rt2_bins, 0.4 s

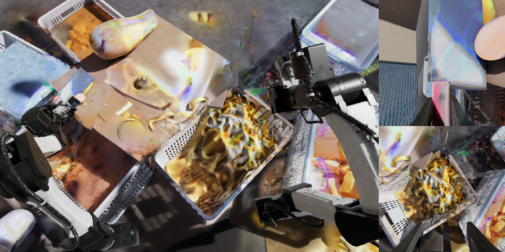R 280 -285 631, 46 2 -89, 3 -100 -1, 54. L 518 483 426, 92 18 -35, -27 -37 -89, 24. Camera -11 2 1227, 39 -3 -92, -16 -99 -3

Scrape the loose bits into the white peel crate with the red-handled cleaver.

0 128 128 128 128 128 128 106 93 100 128 127 128 123 255
